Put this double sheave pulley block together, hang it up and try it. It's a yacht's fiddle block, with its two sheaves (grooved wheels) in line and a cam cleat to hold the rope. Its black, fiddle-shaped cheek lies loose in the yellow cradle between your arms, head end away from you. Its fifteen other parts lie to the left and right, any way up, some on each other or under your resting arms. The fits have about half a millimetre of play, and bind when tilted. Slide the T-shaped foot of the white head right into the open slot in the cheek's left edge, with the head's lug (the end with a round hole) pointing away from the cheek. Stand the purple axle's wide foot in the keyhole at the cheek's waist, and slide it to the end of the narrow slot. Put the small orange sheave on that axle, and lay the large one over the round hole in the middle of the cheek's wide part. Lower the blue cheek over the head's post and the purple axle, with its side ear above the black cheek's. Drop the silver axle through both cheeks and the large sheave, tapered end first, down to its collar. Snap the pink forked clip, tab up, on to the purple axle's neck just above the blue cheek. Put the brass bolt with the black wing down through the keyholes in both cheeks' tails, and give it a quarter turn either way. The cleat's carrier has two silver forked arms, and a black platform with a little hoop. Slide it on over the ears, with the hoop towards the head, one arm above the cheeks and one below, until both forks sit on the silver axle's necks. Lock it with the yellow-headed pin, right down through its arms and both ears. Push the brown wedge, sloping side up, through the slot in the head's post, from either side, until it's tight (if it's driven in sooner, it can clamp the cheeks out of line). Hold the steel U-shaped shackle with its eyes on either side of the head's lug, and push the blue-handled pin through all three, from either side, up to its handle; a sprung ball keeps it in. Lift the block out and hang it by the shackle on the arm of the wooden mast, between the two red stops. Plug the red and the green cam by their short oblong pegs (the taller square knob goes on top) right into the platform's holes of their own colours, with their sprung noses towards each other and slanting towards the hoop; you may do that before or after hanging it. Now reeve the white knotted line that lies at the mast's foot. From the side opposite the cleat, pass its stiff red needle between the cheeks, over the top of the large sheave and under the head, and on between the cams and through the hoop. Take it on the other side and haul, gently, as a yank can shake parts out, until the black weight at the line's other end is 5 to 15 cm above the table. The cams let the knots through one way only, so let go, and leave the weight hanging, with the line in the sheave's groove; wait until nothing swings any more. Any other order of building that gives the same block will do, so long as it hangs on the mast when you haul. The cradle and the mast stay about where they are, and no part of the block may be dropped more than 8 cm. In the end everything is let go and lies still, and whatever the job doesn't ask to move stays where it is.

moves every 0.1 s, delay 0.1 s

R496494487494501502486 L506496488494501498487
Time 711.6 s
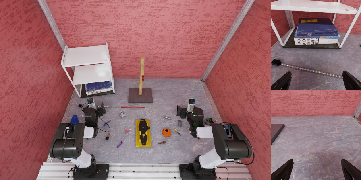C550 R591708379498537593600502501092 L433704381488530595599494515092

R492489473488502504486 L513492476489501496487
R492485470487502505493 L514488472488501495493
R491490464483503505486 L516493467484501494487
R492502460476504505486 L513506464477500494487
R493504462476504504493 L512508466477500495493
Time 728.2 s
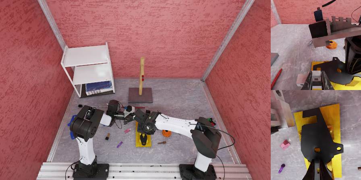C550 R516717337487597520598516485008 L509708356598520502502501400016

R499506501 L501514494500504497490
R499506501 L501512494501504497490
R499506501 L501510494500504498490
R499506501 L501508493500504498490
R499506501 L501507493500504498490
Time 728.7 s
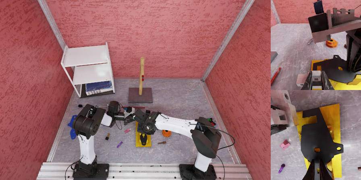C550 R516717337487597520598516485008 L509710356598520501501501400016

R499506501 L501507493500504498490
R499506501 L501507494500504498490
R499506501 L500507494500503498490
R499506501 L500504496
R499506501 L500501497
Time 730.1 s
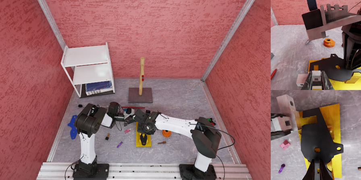C550 R516717337487597520598516485008 L509712355598517498498502400016

R499506501 L500497501
R499506501 L500496501
R499506501 L500496501
R499506501 L500497501
R499506501 L500497502
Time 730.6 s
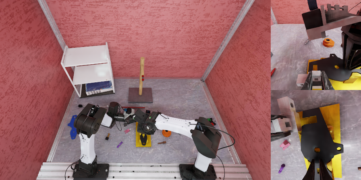C550 R516717337487597520598516485008 L509712354598518498498499400016

R499506501 L500496503
R499506501 L500496503
R499506501 L501497503
R499506501 L501496503503500499490
R499506501 L501497503503500499490
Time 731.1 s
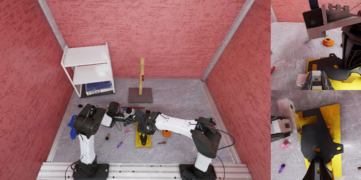C550 R516717337487597520598516485008 L509712354598519498499498400016

R499506501 L501496503503500499490
R499506501 L501497503
R499506501 L501497502
R499506501 L501497501
R499506501
R499506501
R499506501
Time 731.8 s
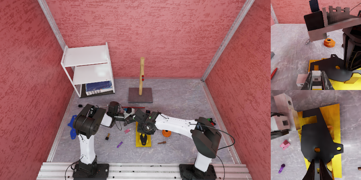C550 R515717337487597520598516485008 L509711355598519499499500400016

R499506501
R499506501
R499506501
R499506501
R499506501
R499506501
R499506501
R499506501
R499506501
R499506501 L502500500
R499506501 L504500500
R499506501 L503501500
R499506501 L502503500
R499506501 L500504501
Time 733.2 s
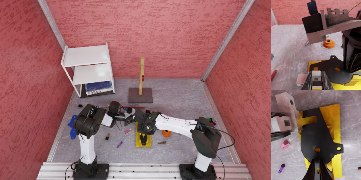C550 R515717337487597520598516485008 L510710355598518498498501400016

R499506501 L500506501
R499506501 L500506501
R499506501 L500506501
R499506501 L500507500
R499506501 L499507500
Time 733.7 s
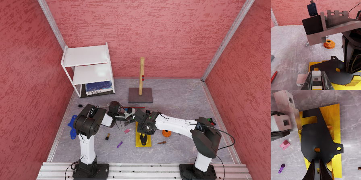C550 R515717337487597520598516485008 L510710355598518498498502400016

R499506501 L501507500
R499506501 L502506500
R499506501 L504504501
R499506501 L505502500
R499506501 L506502500
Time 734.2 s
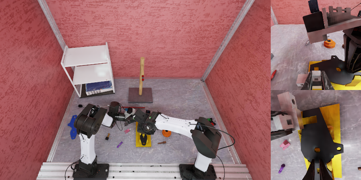C550 R515717337487597520598516485008 L511711355598518499498501400016

R499506501 L507502500
R499506501 L506501499
R499506501 L503502498
R499506501 L503502498
R499506501 L503502498
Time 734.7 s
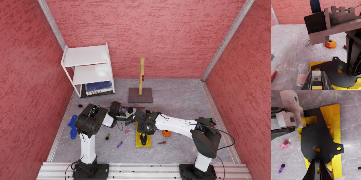C550 R516717337487597520598516485008 L512711356598518499499501400016

R499506501 L503502498
R499506501 L503502498
R499506501 L502502498
R499506501 L502502498
R499506501 L502501498
R499506501 L502501498
R499506501 L502501498
R499506501 L502501498
R499506501 L501501498
R499506501 L502501498
R499506501 L502501498
R499506501 L502501498
R499506501 L501501498
R499506501 L498501499
R499506501 L495501500
R499506501 L494501500
R499506501 L491500500
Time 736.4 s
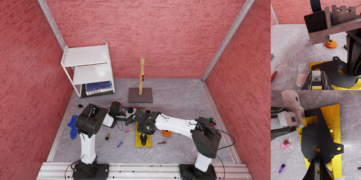C550 R515717337487597520598516485008 L512711356598519499499501400016

R499506501 L488500500
R499506501 L489498500
R499506501 L489496501
R499506501 L490496502
R499506501 L490496502
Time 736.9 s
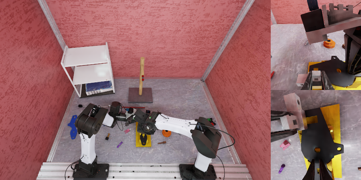C550 R515717337487597520598516485008 L512712355598519497497501400016

R499506501 L490496502
R499506501 L490496502
R499506501 L490496502
R499506501 L491496502
R499506501 L493496502
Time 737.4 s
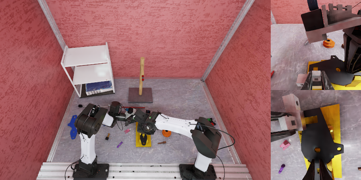C550 R515717337487597520598516485008 L511712355598519497497499400016

R499506501 L496497501
R499506501 L499496499
R499506501 L500497499
R499506501 L500498500
R499506501 L500498500
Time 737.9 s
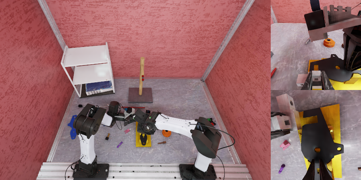C550 R515717337487597520598516485008 L509711355598519498498499400016

R499506501
R499506501
R499506501 L501498501
R499506501
R499506501
R499506501
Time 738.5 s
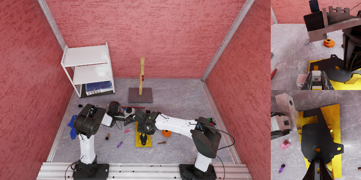C550 R515717337487597520598516485008 L510711355598519498498500400016

R499506501
R499506500
R499506501 L502500499
R499506501 L505501498500501500490
R499506501 L504502498
R499506501 L503503500
R499506501 L503505500
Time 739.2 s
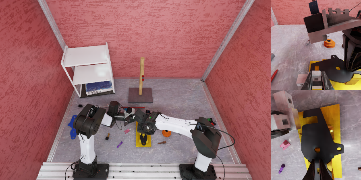C550 R515717337487597520598516485008 L510710355598518498498502400016

R499506501 L503506499
R499506500 L503506499
R499506500 L502506499
R499506501 L502507499
R499506501 L502507499
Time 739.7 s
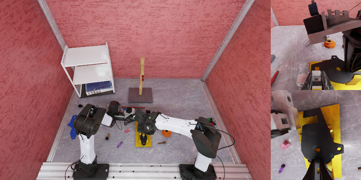C550 R515717337487597520598516485008 L510710355598518498498503400016

R499506501 L503507499
R499506500 L505507499
R499506501 L505507500
R499506501 L505506501
R499506501 L506505502
R499506501 L507504502
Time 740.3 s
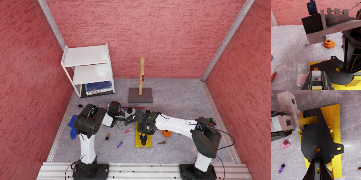C550 R515717337487597520598516485008 L511711355598518498497502400016

R499506501 L507504501
R499506501 L507503501
R499506500 L507503501
R499506501 L506503500
R499506501 L505503499
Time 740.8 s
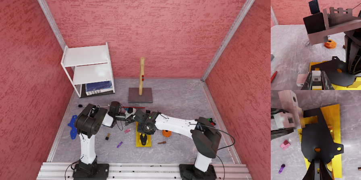C550 R515717337487597520598516485008 L512711355598518499498502400016

R499506501 L503504499
R499506501 L503503499
R499506501 L502503499
R499506501 L502502499
R499506501 L502502499
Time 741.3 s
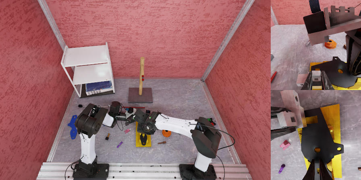C550 R515717337487597520598516485008 L512711356598518499498502400016

R499506500 L502501499
R499506501 L502501499
R499506501 L502501498
R499506500 L502501498
R499506500 L502500499
R499506500 L502500499
R499506501 L502500498
R499506500 L502500499
R499506500 L502500499
R499506500 L499500500
R499506500 L496500501
R499506500 L496500500
R499506500 L494499500
R499506500 L492499500
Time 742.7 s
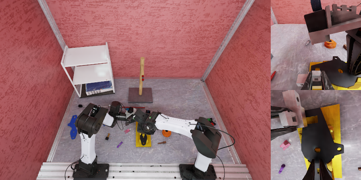C550 R515717337487597520598516485008 L512712356598519498498500400016

R499506501 L490499501
R499506500 L488499501
R499506500 L489497501
R499506500 L490496502
R499506500 L490496502
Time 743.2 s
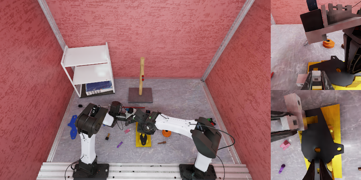C550 R515717337487597520598516485008 L512712355598518496496501400016

R499506500 L490496502
R499506500 L490496502
R499506500 L491496502
R499506500 L491496502
R499506500 L492496503
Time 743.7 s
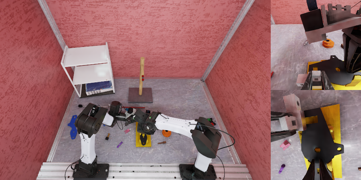C550 R515717337487597520598516485008 L511712355598518495495500400016

R499506500 L494496502
R499506500 L497496500
R499506500 L500497500
R499506500
R499506500
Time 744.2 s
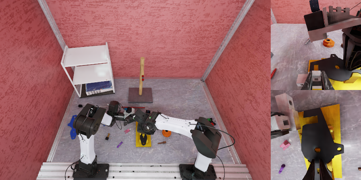C550 R515717337487597520598516485008 L509711355598519497497499400016

R499506500
R499506500
R499506500 L504499499
R499506500 L506500498
R499506500 L506500498501500500490
R499506501 L504502499
R499506500 L503504500
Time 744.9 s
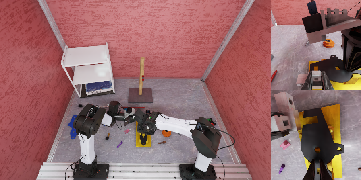C550 R515717337487597520598516485008 L510710355598518497496502400016

R499506500 L502505501
R499506500 L502506501
R499506500 L502507501
R499506500 L502507501
R499506501 L501507500
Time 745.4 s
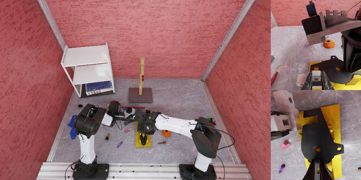C550 R515717337487597520598516485008 L510710355598517497496504400016

R499506501 L501508500
R499506500 L503508500
R499506500 L504507500
R499506500 L505507500
R499506500 L505507500
R499506500 L505507501
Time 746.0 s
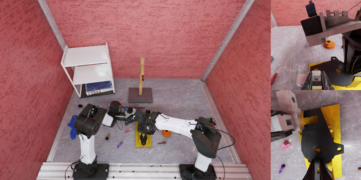C550 R515717337487597520598516485008 L511710355598518497496503400016

R499506500 L505507501
R499506500 L503507502
R499506500 L502507502
R499506501 L501507502
R499506500 L501507502
